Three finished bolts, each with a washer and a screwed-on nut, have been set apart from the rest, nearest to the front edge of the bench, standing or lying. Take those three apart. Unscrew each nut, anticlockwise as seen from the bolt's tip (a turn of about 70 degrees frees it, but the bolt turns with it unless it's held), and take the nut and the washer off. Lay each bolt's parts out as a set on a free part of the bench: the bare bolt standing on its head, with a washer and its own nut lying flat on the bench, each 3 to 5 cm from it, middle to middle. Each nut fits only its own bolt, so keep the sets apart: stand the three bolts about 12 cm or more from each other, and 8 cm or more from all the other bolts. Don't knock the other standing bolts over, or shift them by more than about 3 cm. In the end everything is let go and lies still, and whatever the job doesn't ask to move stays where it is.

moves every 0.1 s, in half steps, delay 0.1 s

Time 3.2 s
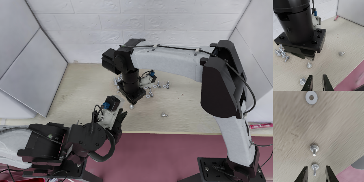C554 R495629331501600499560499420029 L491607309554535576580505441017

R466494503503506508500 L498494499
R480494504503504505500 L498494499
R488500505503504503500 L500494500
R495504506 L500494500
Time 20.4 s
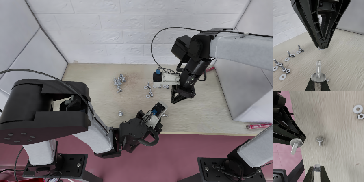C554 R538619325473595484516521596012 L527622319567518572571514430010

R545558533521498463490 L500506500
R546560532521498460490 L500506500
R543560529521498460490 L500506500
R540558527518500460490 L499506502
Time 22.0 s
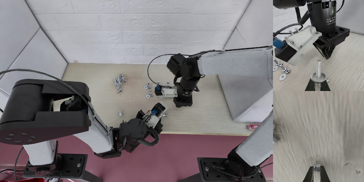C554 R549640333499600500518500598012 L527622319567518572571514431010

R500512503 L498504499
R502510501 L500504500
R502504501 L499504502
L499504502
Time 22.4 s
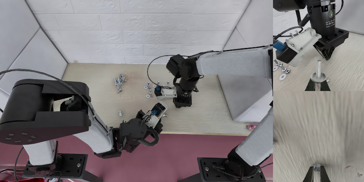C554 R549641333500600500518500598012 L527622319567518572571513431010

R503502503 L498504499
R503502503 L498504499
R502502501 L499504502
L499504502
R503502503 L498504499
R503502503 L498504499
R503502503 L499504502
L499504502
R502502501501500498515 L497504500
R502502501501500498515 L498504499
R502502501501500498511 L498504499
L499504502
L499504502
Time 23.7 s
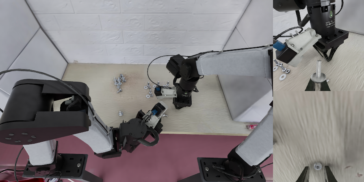C554 R549641333500600500518500598025 L527622319567518572571513431010

L497504500
R498472509506500500500 L500502500
R493444515510500501500
R488418524516498503500 L500500500
R466398518512500520500
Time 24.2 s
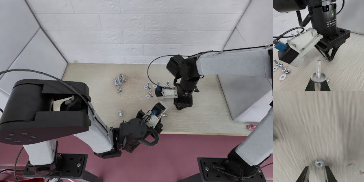C554 R550640332502600499519501598025 L527622319567518572571513431010

R449392501504500535500
R453418494501500535500
R446422483496500539500
R441416473491500542500
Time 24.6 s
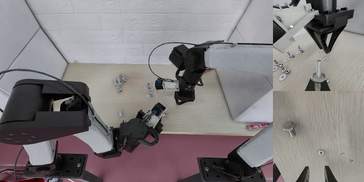C554 R546629331493600498519503598025 L527622319567518572571514431010

R445420482493500539500
R439414479495498543500
R435412468492496543500
R438416468493494542500
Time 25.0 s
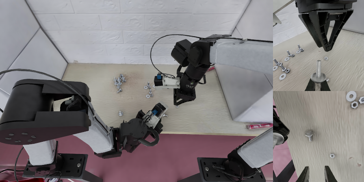C554 R541622326479597490518513597025 L527622319567519572571514430010

R434412467492496546500
R433410461489496546500
R444422470493496539500
R453456475497496529500 L500496500
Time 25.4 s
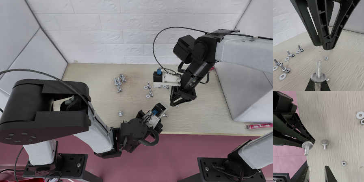C554 R534615320464592483515523596025 L527623319567519572571514431010

R463484479499498520500
R470502477497498513500
R481502476498498509500
R484500481496498507500
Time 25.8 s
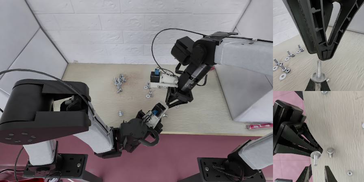C554 R530615318459589481513526596025 L527622319567519572571514431010

R485502487496498505500
R485502487496498505500
R485506487495498503500
R488512487493498502500
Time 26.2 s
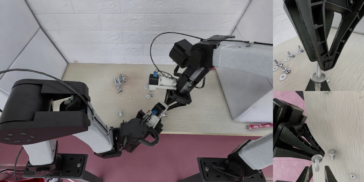C554 R529617317459589481513526596025 L527622319567518572571514431010

R488508490495498503500
R494502495495500503500
R497496500497502503500
R497494500
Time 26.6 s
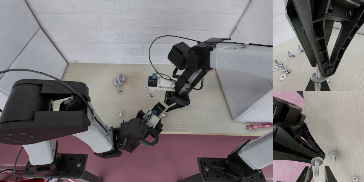C554 R529619317460589479513528595025 L527622319567518572571514431010

R497494500
R496494499
R496494499
R496494499
R496494499
R496494499
R496494499
R496494499
R496494499
R496494499
R497496500
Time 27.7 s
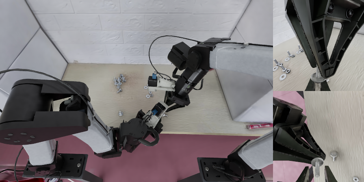C554 R529619317459589479513529595025 L527622319567518572571514431010

R499496502
R499496502
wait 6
R499496502
R499496502502500501474
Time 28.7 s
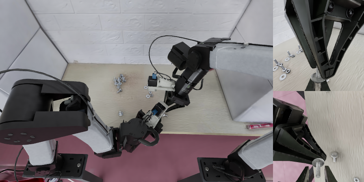C554 R528619316459589479513529595025 L527622319567518572571514431010

R499496502502500501474
R499496502502500501493
hold
hold
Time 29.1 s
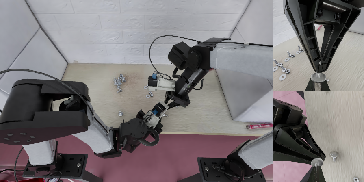C554 R528619317459589479513529595003 L527622319567518572570514430010

hold
L500502500501500498517
L500500500501500498517
L500502500500500500513
L500506500
L500506500
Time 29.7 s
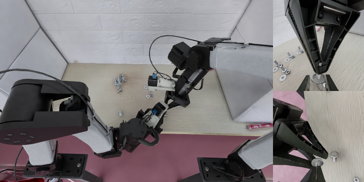C554 R528619316459588479513529595003 L528621319567517572571514431025

L500506500
R504476511503500503498 L489510491
R510452522505502504498 L479512482
R532472530511502493498 L483498489497502503500
R554508533516498482498 L495484493495508506500
R564530523515496473498 L507468498492510503500
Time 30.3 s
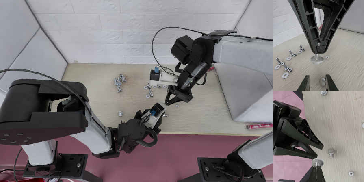C554 R530614319459589481515528595003 L526621318566519572571515431026

R574542527517496465498 L510478498489514507500
R583552526518496460498 L512488502487516512500
R586556523517496459498 L513494500485518514500
R591558525517496459498 L516492500485520514500
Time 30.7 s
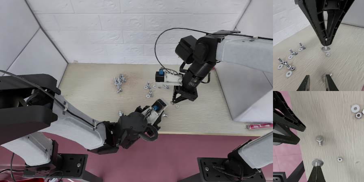C554 R539619324471595487519518597003 L525620319566530569566519428026

R595556531518496457498 L520492498486522517500
R587550524515496460498 L518492497487520515500
R584556522514494459498 L520490498486522517500
R580560521513494461498 L518494497485522521500
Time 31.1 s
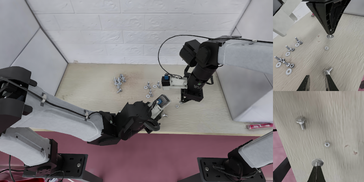C554 R550625329487599497521506598003 L524621320565545561559521422026

R566552512507496467498 L518490497488520514500
R550558500502496476498 L521494497490520515500
R534562497499496483498 L515504497489520519500
R529562491496498486498 L516506500489518519500
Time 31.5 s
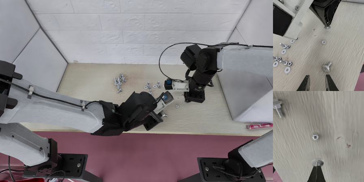C554 R556632332497600504520497598003 L524622320561560551549522416026

R520552486493498489498 L517510501491514511500
R514542483492496494498 L518516500492512506500
R512532486494496495498 L510530495494508508500
R513528485494498495498 L502536491495506509500
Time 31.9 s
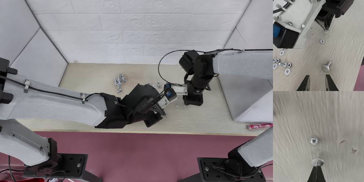C554 R557636332498600503519497598003 L526621321561563548545522413026

R513524485494498495498 L499534489498506509500
R513522485494498495498 L496538486498506509500
R512522486494498495498 L492542485497504510500
R512522486494498495498 L489546485497504510500
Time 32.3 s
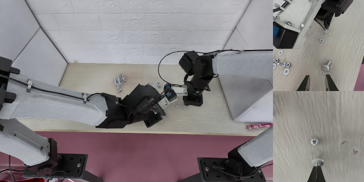C554 R557636332498600503519497598003 L526622321561564547544522413026

R512522486494498495498 L489546485497504510500
R513522488494498495498 L492544485497504510500
R512522486494498495498 L493540486497504510500
R512516489497498495498 L493540486498504509500
